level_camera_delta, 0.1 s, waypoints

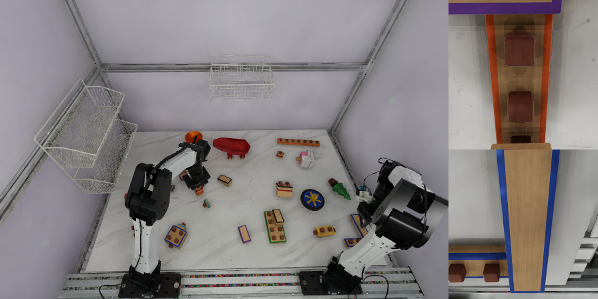R 549 798 308, 1 94 -35, 100 0 2, 56. L -111 835 490, 0 100 0, 86 0 51, 30. Camera 878, 0 76 65, 100 0 0

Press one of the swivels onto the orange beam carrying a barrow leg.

R500500500500500500499 L500504500501501501470
